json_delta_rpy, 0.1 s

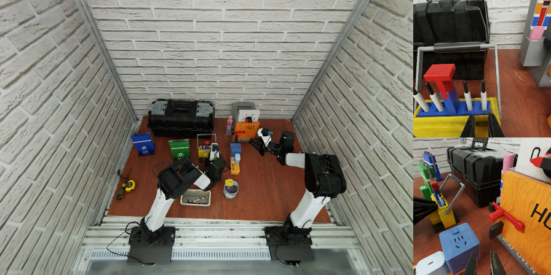R 442 -187 145, 53 82 -23, 84 -54 1, 13. L 414 27 86, 98 5 -19, 4 -100 -5, 13. Camera -117 68 885, 62 0 -78, 0 -100 1

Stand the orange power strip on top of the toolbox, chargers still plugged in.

{"right": {"grip": 0.14}, "left": {"position": {"x": -2.7, "y": -0.3, "z": 0.9}}}
